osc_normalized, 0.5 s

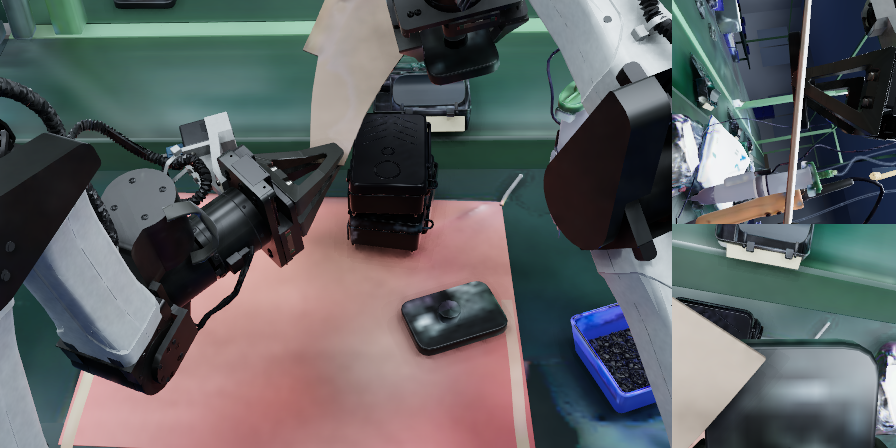R 442 -64 240, 41 -10 -91, 16 -97 17, 65. L 332 49 192, 65 -74 15, -16 6 99, 4. Camera -249 1 704, 70 5 -71, 4 -100 -4

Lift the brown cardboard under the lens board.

[0.014, -0.027, -0.007, -0.004, 0.003, -0.015, -0.06, 0.004, 0.002, -0.002, -0.006, 0.006, -0.003, 1.00]
